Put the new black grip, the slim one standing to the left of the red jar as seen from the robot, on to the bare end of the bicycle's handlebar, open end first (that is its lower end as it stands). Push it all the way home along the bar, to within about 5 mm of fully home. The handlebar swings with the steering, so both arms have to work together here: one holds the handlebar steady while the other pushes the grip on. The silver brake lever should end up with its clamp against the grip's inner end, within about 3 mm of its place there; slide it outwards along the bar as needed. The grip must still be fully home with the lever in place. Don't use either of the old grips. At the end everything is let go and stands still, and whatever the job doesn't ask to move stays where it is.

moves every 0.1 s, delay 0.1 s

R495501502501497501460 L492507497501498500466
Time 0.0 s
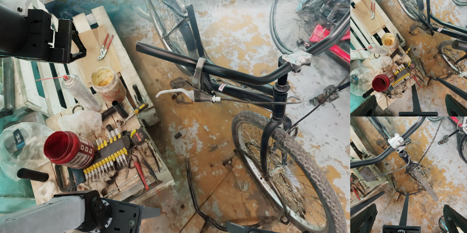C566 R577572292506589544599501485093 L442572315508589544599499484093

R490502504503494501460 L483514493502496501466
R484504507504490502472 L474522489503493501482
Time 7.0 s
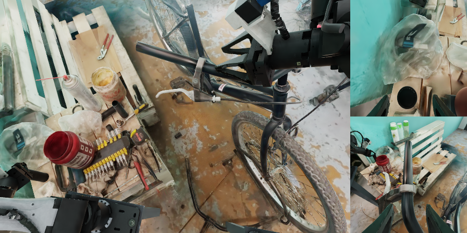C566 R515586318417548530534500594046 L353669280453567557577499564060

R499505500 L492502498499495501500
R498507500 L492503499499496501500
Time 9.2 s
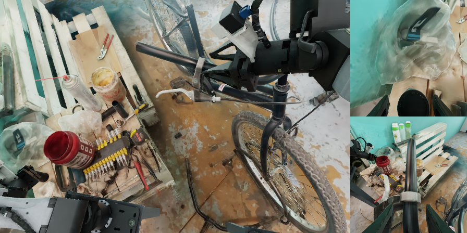C566 R510591319416546529532499595046 L350682279451567555574498568060

R502513503497503498500 L500508500
R501513503498503498500 L500508500
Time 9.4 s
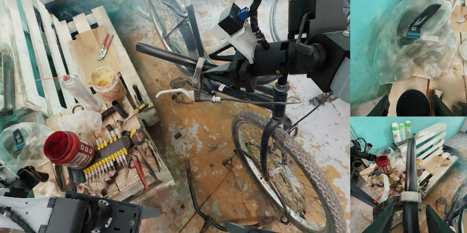C566 R510592319416546529532500595046 L350683279451567555574498568060

R501513502498503498500 L501509500498500500500
R501512502498503498500 L501507500
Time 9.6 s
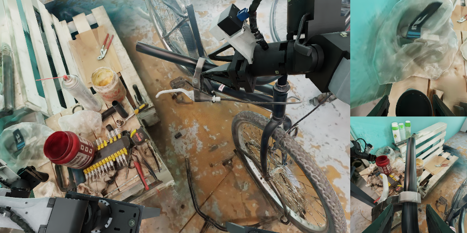C566 R510593319416546529532500595046 L350684279451567555574498568060

R503509502498503498500 L500504500
R503508502498503498500
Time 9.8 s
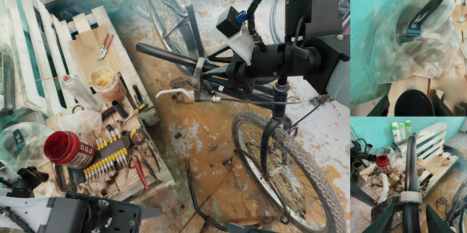C566 R509593319416546529532499595046 L350685279451567555574498568060

R503509502497503498500
R503508502497503498500 L502502500
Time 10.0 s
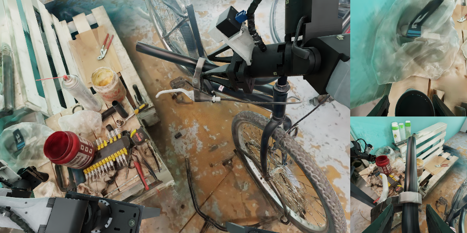C566 R509594319416546529533499595046 L350685279451567555574498568060

R503507501498502498500 L502502500
R502505501 L501502500
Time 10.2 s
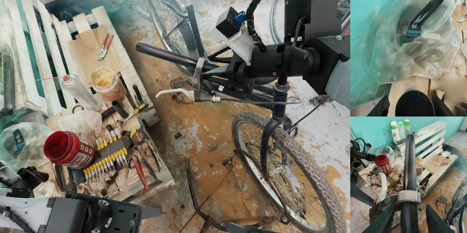C566 R510594319417547530533500594046 L350685279451567555574498568060

R501503500 L502502500
L502501500
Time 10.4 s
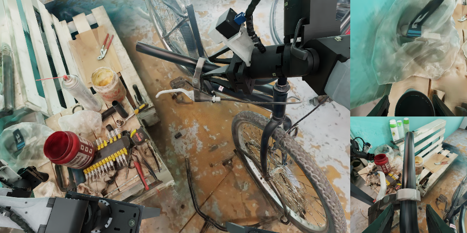C566 R510595320417548530534500594046 L350685279450567555573499568060

hold
hold
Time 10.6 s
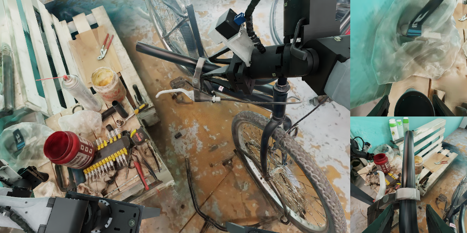C566 R510595320418548530534500594046 L350685279450568554573499568060

hold
hold
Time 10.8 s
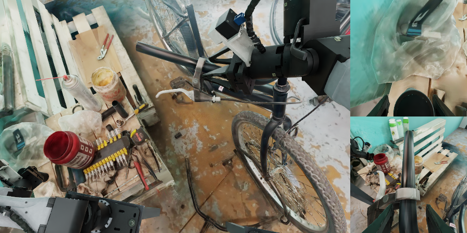C566 R510595320418548530534500594046 L351685279450568554573499568060

hold
R500500499499500500460 L500499500500500500460
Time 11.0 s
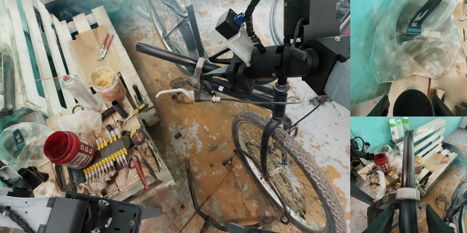C566 R510595320418548530534500594046 L351685279451568554573499568060

R500500499499500500460 L499499500500500500460
R500500499499500500474 L499499500500500500460
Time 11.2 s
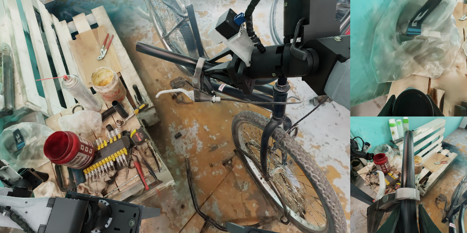C566 R510595320418548530533498594025 L351685279451568554573499568035

R500500499497501501476 L499500500500500500465
R500500499497501501476 L499499500500500500465
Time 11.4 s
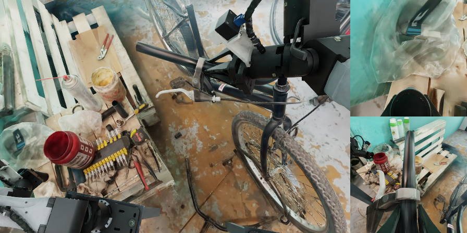C566 R510595320418548530533498594025 L351685279451568554573499568035

R500500499497501501476 L499499500500500500465
R500500499497501501490 L499488502500501498490
R500500499497501501490 L499477503500501497490
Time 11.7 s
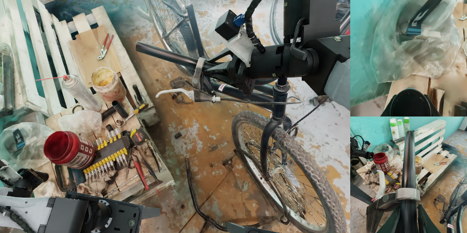C566 R510595320418548530533498594025 L351685279451568554573499568035

R500500499497501501490 L499463505500502495490
R500500499497501501490 L498453506500503495490
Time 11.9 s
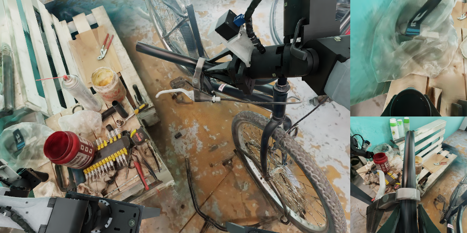C566 R510595320418548530533498594025 L351682279452569554573498568035

R500500499497501501490 L500452506500504493490
R500500499497501501490 L506469504500503492490
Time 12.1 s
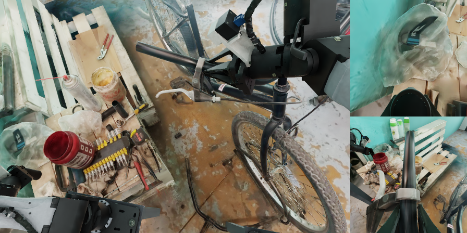C566 R510595320418548530533498594025 L348671280453569554574498567035

R500500499497501501490 L509473505500504490490
R500500499497501501490 L509470507501504489490
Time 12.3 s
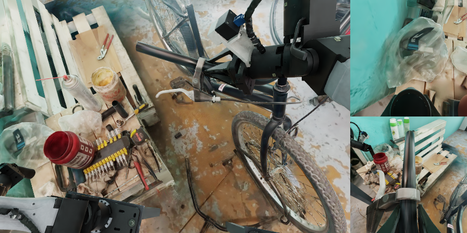C566 R510595320418548530533498594025 L349668280456572554575496566035

R500500499497501501490 L506458509501505490490
R500500499497501501490 L501462508502504494490
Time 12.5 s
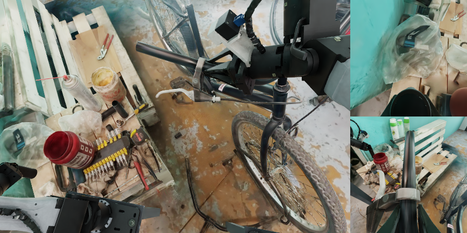C566 R510595320418548530533498594025 L350663281460574554575493566035

L505463509502505493490
L513466509502505490490
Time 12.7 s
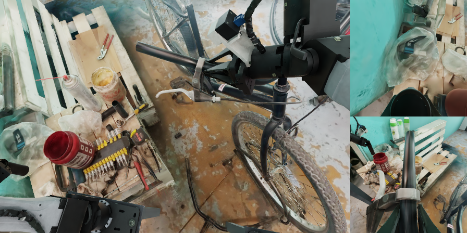C566 R510595320418548530533498594025 L348657282461574555576492565035

L514458512502506489490
L509462511502505493490
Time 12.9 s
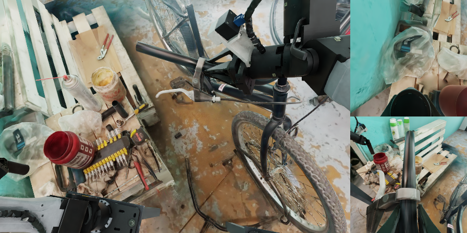C566 R510595320418548530533498594025 L350652283466576555577488563035

L511462512502505492490
L519464513502505489490
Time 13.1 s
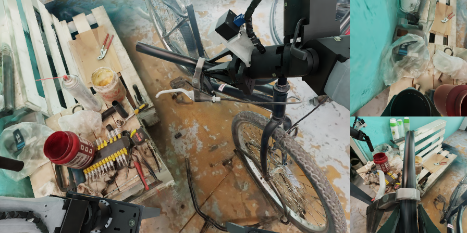C566 R510595320418548530533498594025 L350646285468577556578487562035

L522458516502505488490
L516463514503504492490
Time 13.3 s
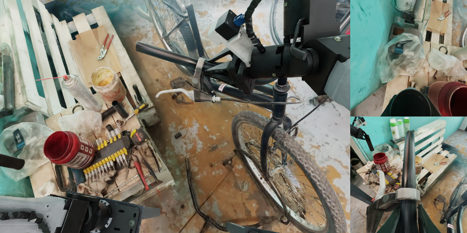C566 R510595320418548530533498594025 L353642286474579556578483560035

L520464515503504491490
L526467516502504488490
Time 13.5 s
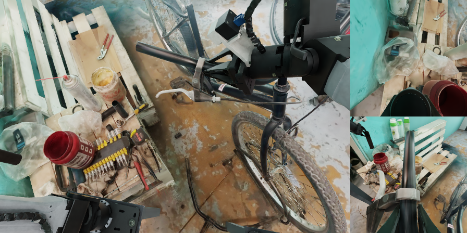C566 R510595320418548530533498594025 L354637288477579557579482558035

L530462521502505487490
L522465517503503491490
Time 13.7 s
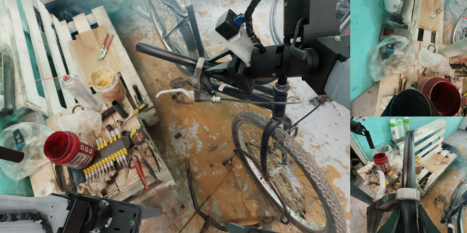C566 R510595320418548530534499594025 L358634291483581557580477556035

L525467517503502490490
L531470518503502488490
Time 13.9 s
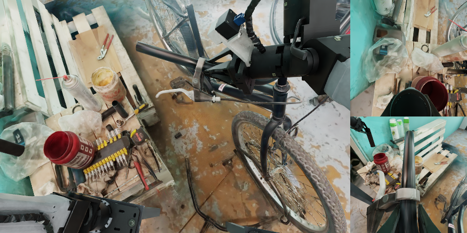C566 R510595320418548530534499594025 L361629294487581557581475554035

L535466522502503487490
L527469518503503491490
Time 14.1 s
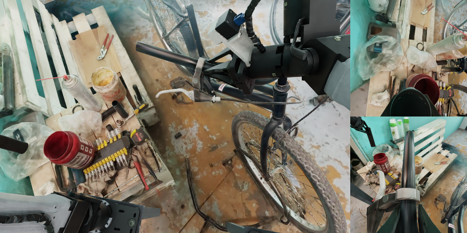C566 R510595320418548530534499594025 L366627297493582557580471552035

L527470518503502491490
L531472519503502489490
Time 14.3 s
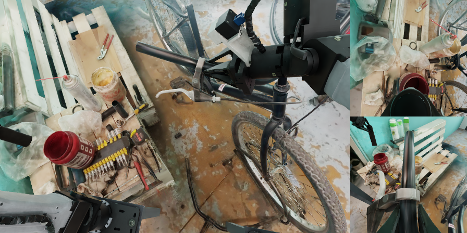C566 R510595320418548530534499594025 L368624299496582557581469550035

L536469523503502488490
L528472519503502491490
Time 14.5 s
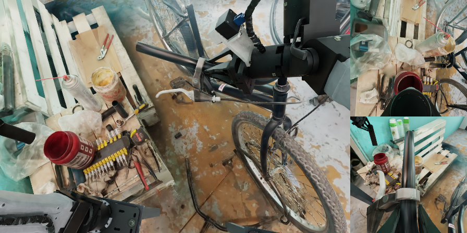C566 R510595320418548530534499594025 L374621303502582557580464549035

L528471518503501490490
L530471518503501489490
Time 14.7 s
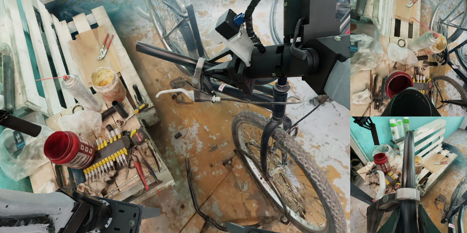C566 R510595320418548530534499594025 L377619306505582557580462547035

L535468522503502488490
L530471518503502490490
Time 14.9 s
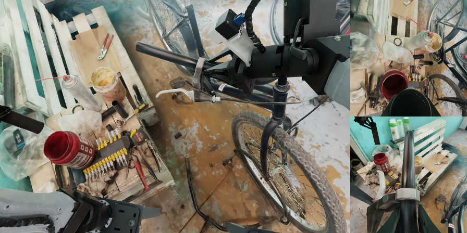C566 R510595320418548530534499594025 L382616309511582556578458546035

L530470517503501490490
L531470518502501489490
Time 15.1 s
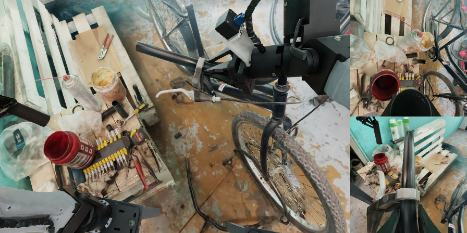C566 R510595320418548530534499594025 L385614312514581556578456544035

L536467521502502488490
L529471517503501490490
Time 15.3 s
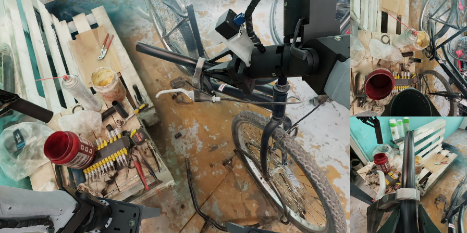C566 R510595320418548530534499594025 L390610316519581556577452543035

L530472516502501489490
L532472517502501488490
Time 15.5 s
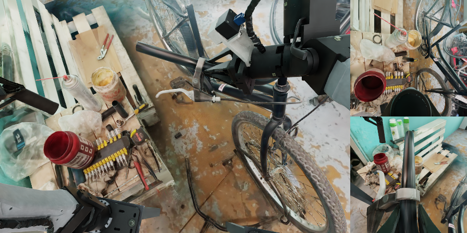C566 R510595320418548530534499594025 L394609318523580555576450541035

L536467521502502487490
L530473517502502489490
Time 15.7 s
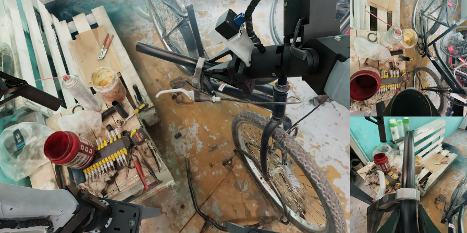C566 R510595320418548530534499594025 L399604322527579555575447539035

L529475515501501488490
L531476516500501486490
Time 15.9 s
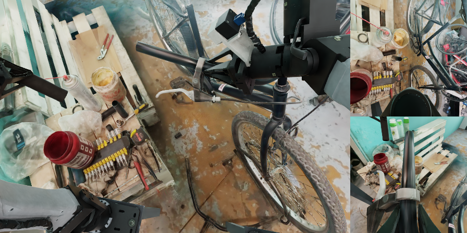C566 R510595320418548530534499594025 L402602324530578555574445538035

L535473521500502485490
L529478517500502487490
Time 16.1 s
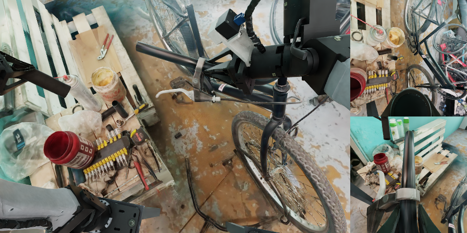C566 R510595320418548530534499594025 L407598328535576555572441536035

L530479516499501487490
L531478516499501486490
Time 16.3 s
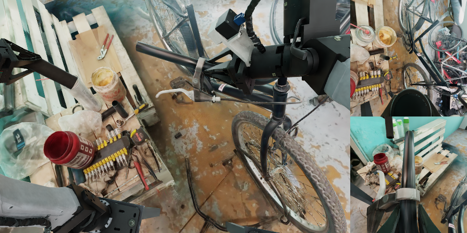C566 R510595320418548530534499594025 L411596330539575554570438535035

L535475521499502485490
L529479516500502487490
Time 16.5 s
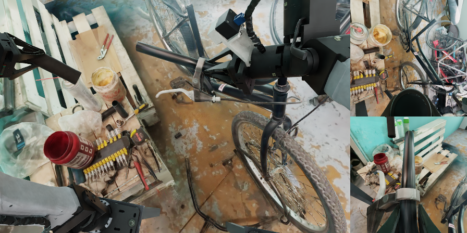C566 R510595320418548530534499594025 L415594333542574553569436534035

L529479514499501487490
L532479514498502486490
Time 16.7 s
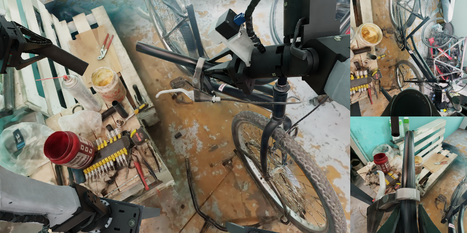C566 R510595320418548530534499594025 L420591336547571552566432532035

L536475519499503485490
L530479515499502487490
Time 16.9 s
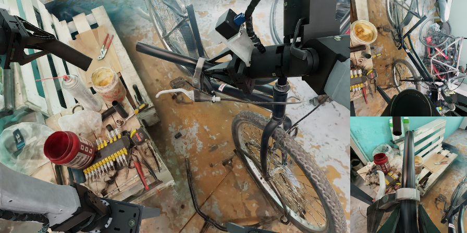C566 R510595320418548530534499594025 L425588340551569551564430531035

L532481511499502486490
L533482509498502486490
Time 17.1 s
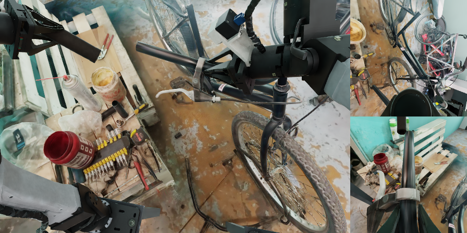C566 R510595320418548530534499594025 L429586342555567550561427530035

L534481509499502486490
L533481510499502487490
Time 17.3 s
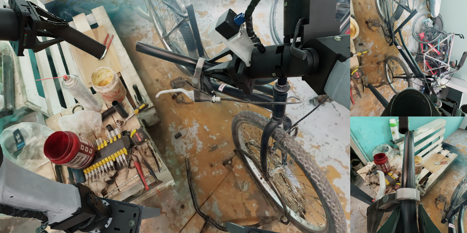C566 R510595320418548530534499594025 L435585343559565548558425530035

L521484507500501490490
L516487503501500492490
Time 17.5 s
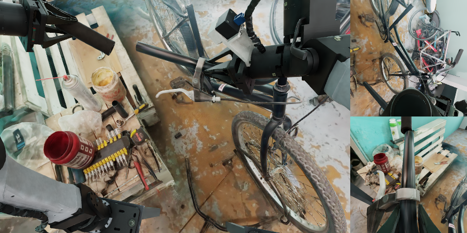C566 R510595320418548530534499594025 L438584344562563547556423530035

L514490500501500493490
L515492498501501493490
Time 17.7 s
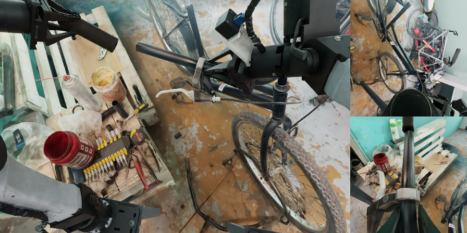C566 R510595320418548530534499594025 L440583345563562547554422531035

L516492496501501494490
L515489495502501494490
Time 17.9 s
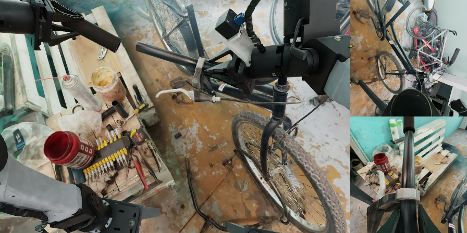C566 R510595320418548530534499594025 L441584345564562546553421531035

L514487494503501495490
L514486494504501495490
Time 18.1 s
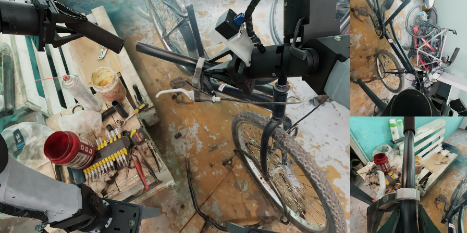C566 R510595320418548530534499594025 L443585344565561545552421532035

L514486494503501495490
L512486495503501496490
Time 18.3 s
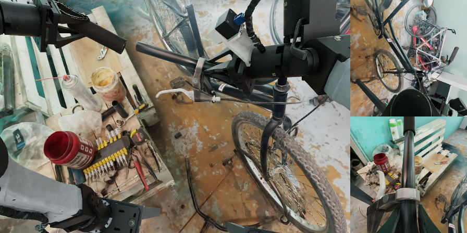C566 R510595320418548530534499594025 L445585344566560545552420531035

L509486496503500496490
L506487496503500496490
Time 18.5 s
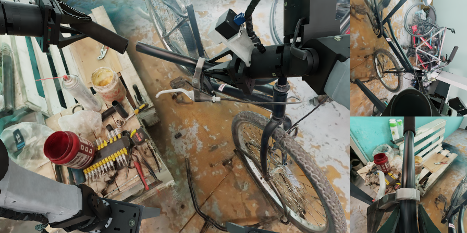C566 R510595320418548530534499594025 L446584344566560545551420531035

L505488496503500496490
L505487496503500497490
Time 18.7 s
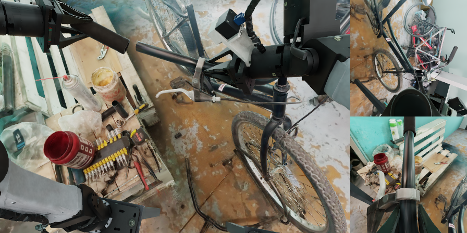C566 R510595320418548530534499594025 L446584343566560545551420531035

L504487496503500497490
L504488497503501497490
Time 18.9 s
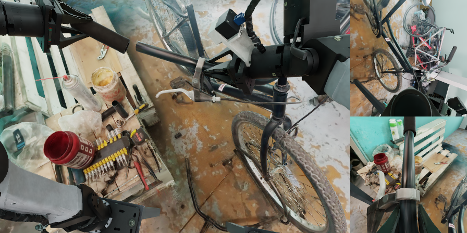C566 R510595320418548530534499594025 L446584343567559546550419531035

L503493498
L501498500
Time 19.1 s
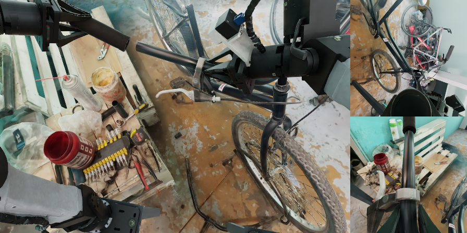C566 R510595320418548530534499594025 L447581343568557546549418529035

hold
hold
